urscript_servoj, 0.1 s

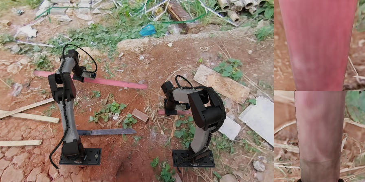R joints 20 109 54 -35 0 108, 276 -192 86, 0 1 -100, -100 -4 0, 37. L joints 11 152 128 -60 4 110, 519 384 83, 12 -5 -99, -98 16 -12, 43. Camera -116 -10 1044, 49 2 -87, 2 -100 -1
servoj([0.3522, 1.8938, 0.9403, -0.6154, -0.0074, 1.8860]) # right
rq_move(153) # right
servoj([0.1919, 2.6532, 2.2347, -1.0499, 0.0702, 1.9268]) # left
rq_move(137) # left

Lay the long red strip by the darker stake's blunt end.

servoj([0.4046, 2.0149, 0.9700, -0.5357, -0.0093, 1.9448]) # right
rq_move(255) # right
servoj([0.2429, 2.8205, 2.3824, -1.1019, 0.0928, 1.9949]) # left
rq_move(255) # left
